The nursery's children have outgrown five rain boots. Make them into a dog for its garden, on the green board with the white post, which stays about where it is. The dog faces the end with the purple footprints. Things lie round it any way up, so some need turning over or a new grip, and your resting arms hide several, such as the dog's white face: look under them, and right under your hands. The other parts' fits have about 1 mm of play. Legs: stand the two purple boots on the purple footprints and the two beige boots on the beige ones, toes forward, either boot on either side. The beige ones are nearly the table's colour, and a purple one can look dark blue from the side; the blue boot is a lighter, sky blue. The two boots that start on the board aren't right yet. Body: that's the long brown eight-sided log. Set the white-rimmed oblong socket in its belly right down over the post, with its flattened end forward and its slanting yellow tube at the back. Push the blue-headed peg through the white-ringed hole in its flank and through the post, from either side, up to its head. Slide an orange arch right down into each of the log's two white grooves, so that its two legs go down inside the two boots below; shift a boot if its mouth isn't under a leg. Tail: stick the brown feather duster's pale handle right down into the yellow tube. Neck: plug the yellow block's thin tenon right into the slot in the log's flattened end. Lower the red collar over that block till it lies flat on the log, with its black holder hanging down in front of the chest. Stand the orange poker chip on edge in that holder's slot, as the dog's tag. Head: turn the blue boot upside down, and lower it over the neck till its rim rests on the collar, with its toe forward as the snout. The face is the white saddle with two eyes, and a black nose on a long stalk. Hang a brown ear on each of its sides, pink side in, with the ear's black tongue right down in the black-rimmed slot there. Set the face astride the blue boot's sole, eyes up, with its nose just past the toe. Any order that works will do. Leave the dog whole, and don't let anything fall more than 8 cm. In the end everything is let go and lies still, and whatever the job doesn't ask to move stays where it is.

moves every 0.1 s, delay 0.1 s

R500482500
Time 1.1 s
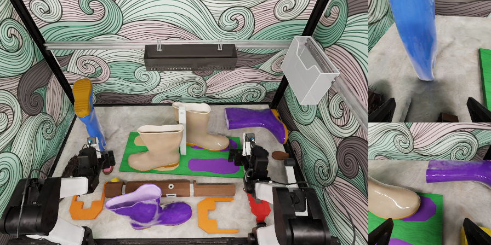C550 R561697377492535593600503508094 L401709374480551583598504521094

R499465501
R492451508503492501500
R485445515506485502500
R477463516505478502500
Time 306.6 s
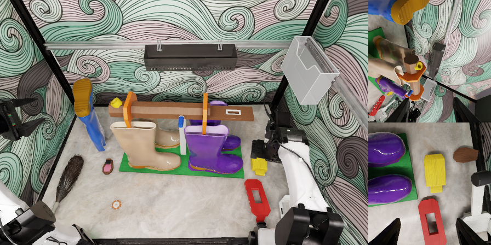C550 R577682352508595531598499478074 L395611351542537583492410544057

R509503535512495500506
R509506537513495499506
R509505537513495499500
R509509537512495499500
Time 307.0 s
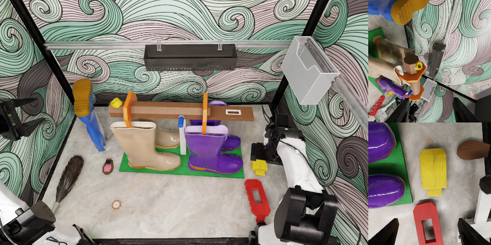C550 R579693354506597523598499480079 L395611351542537583492410544057

R510508538513495499500
R510508537513496498500
R509504536514496498500
R508498536515496498506
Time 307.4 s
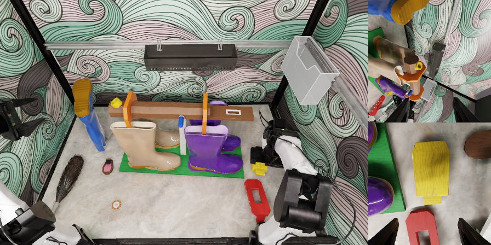C550 R581704356504599515598499482079 L395611351542537583492410544057

R508494535515496498506
R508492534515497498500
R506491533515497498500
R506489532516497498500
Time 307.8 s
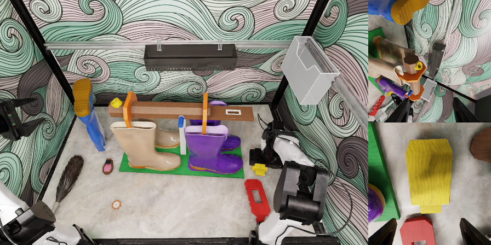C550 R583709357503599512599499483085 L395611351542537583492410544057

R506489532516497498500
R506489531516498498500
R505489532515498498500
R505488531515498498500
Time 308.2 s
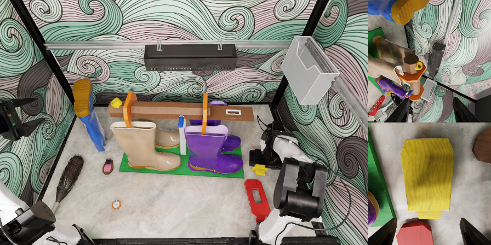C550 R583712357503599511599499484085 L395611351542537583492410544057

R505485531516498498500
R505482531517498498500
R505480531517498498500
R504480530517498498500
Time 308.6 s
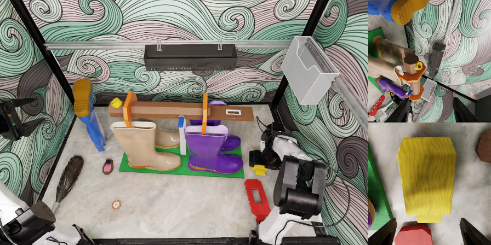C550 R584714358503599510599499484085 L395611351542537583492410544057

R504480530517498498500
R504480530517498498500
R503481528515498498500
R503481524513499498500
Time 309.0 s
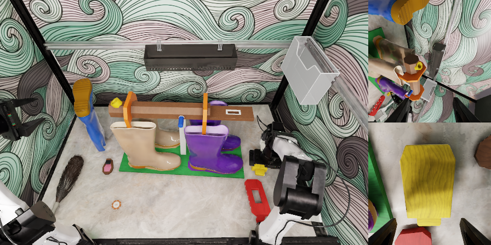C550 R584713360503599514599499485085 L395611351542537583492410544057

R503484519511499498500
R503488515508500498500
R502492511505500499500
R501496506
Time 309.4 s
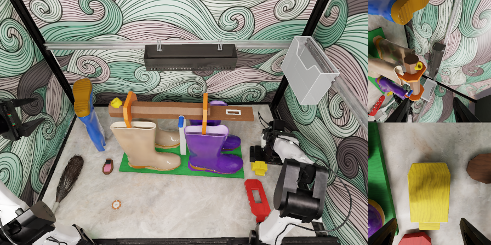C550 R584710364504597523599499486085 L395611351542537583492410544057

R501498503
hold
hold
hold
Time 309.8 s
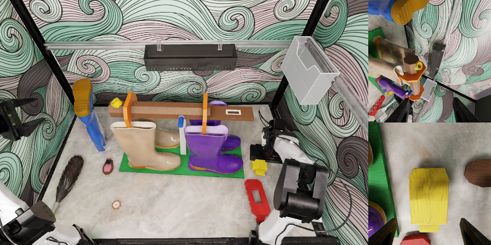C550 R585709365504597525599499486085 L395611351542537583492410544057

R501514503
R502527507
R502535508498500500500
R501541505496500500500
R500537501496500500500
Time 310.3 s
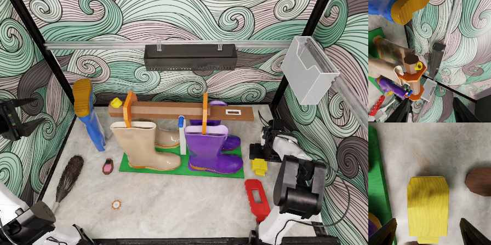C550 R585713369505596527599499486085 L395611351542537583492410544057

R500532500
R500525499
R499522496
R498520494496500500494
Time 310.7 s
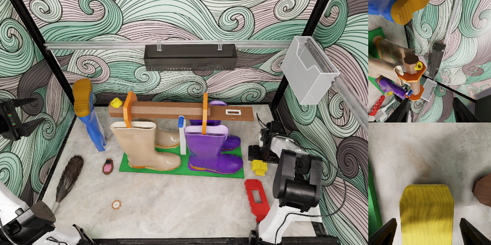C550 R586718371505596527599499486085 L395611351542537583492410544057

R498519492496500500494
R498519491495500500491
R498518490495500500494
R498517490495500501500
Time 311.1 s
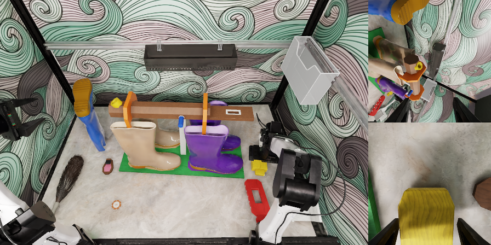C550 R586719372505596528599499486076 L395611351542537583492410544057

R499517490495500501500
R498517489495500501500
R497515491495500500500
R498508494497500500489
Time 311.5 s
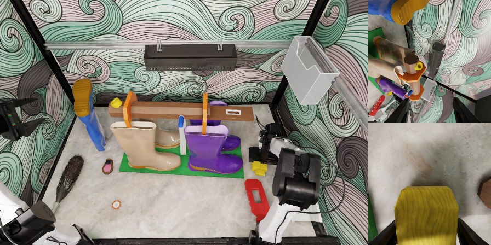C550 R586722370504597525599499486075 L395611351542537583492410544057

R501502499499500499489
R501500499500500499494
hold
hold
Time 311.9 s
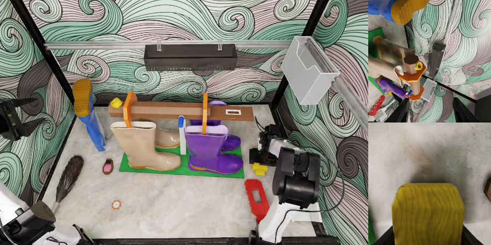C550 R585723369504597524599500486066 L395611351542537583492410544057

hold
R501500500500500500460
R501500499500500500460
R501500500500500500460
hold
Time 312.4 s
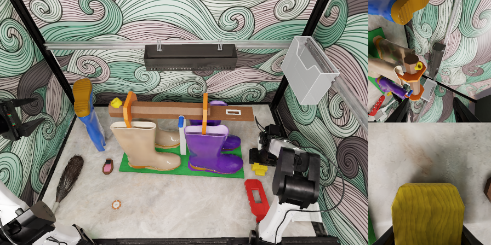C550 R585723369504597524599500486066 L395611351542537583492410544057

hold
R500488500
R500475500
R500463499
R501451501
R501455505503500499490
R501465506504500499490
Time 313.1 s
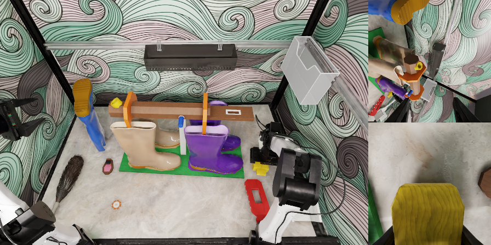C550 R585718368504598521599499486066 L395611351542537583492410544057

R499478503
R499484502
R499483504
R500483506504500500490
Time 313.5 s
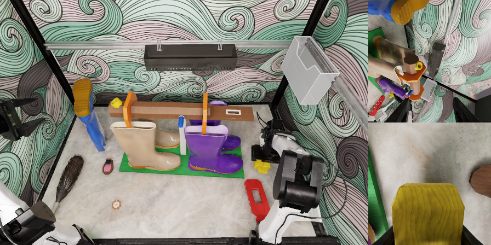C550 R586715368504598520599498486066 L395611351542537583492410544057

R500483507504500500490
R500485507504500500490
R500492504
hold
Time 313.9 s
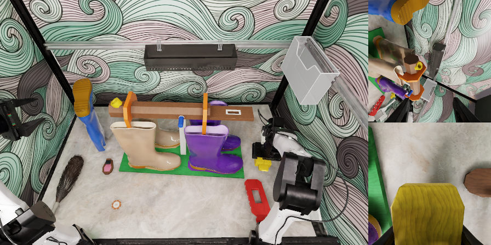C550 R586711369505597524599498486066 L395611351542537583492410544057

R499502499
R499502500
R499502500
R499502500
hold
R499502500
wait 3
R498487500504500500490 L511498501501505501500
R497471499509500499490 L523496503503510502500
R497467498510500499490 L524496503504511502500
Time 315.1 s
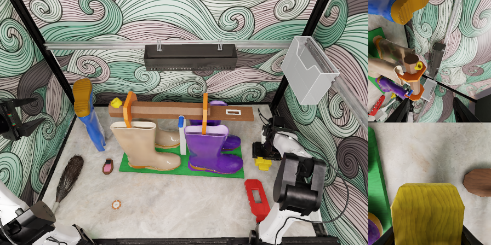C550 R586710369505597525599498486066 L397611351544537582493410544057

R496459496513500499490 L527495503505512502500
R495461493512500499490 L528493502506513503500
R494462491512500499490 L532493502507515504500
R495473492509501499490 L525493501507512503500
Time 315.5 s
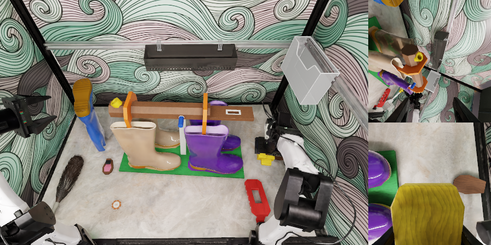C550 R586696369507592539599498486066 L406610352554536576500409542057

R494471492509501499490 L524492501508511503500
R493470492510501499490 L527492501509512504500
R493463491513501499490 L532492501509515504500
R495470493511501499490 L525492499508512503500
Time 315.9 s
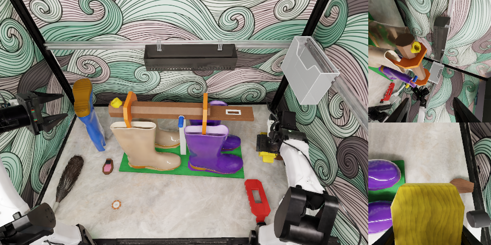C550 R584685367509586549599498486066 L414610353563534570507408538057

R495469494512501499490 L524492499509511503500
R494469494512500499490 L526492500509512503500
R493463493514500499490 L532493500510515504500
R494469495512500499490 L525493499509511503500
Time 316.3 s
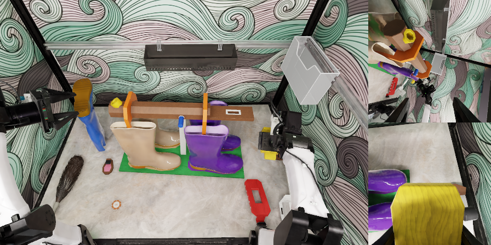C550 R583673365511579560599497485066 L423609354571532563514406532057

R494468495513501499490 L524494501509511503500
R494466496514501499490 L526494501509512503500
R494458495516501498490 L532494501510515503500
R496466497514501498490 L523495502508511502500
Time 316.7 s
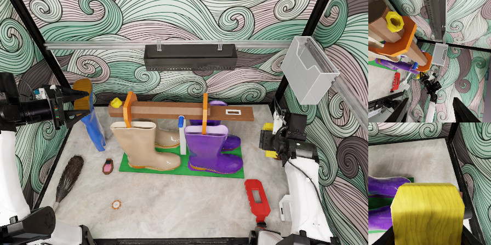C550 R581663362512571570599498485066 L433608353578530555520405524057

R496463499515501498490 L523496504509511502500
R495458501517502498490 L527496504510512502500
R495452501520502497490 L533497503510514503500
R491444505524502497490 L538499504511516503500
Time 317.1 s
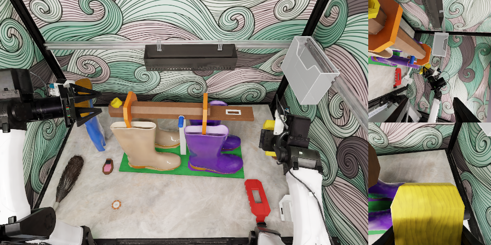C550 R578655359511563576599499487066 L442607353584528545525404514057

R489439509527501496490 L539501506511516503500
R490445511525501497490 L534500506512513502500
R489446515526502498490 L534500505513513502500
R488447517526502498490 L536501505513513502500
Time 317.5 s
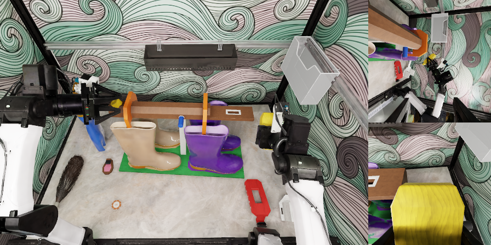C550 R572644359510549587599499490066 L456608352591527531528404503057

R487450518526502499490 L536502507513512502500
R488453518526502499490 L538503507513512502500
R489456517525503499490 L539503506514512501500
R489459517524503500490 L539502505514512501500
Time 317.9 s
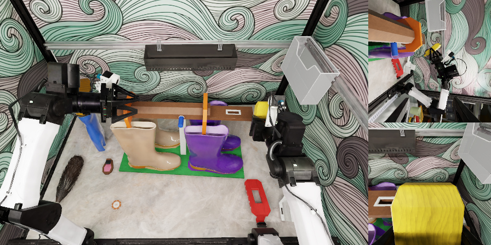C550 R565634364507533594600498493066 L468609352595526518528404490057

R491462516523503500490 L541503504515512500500
R493466516522504501490 L541503504515511500500
R493470516520504501490 L542501502516511499500
R496475513516504501490 L528499504514507499500
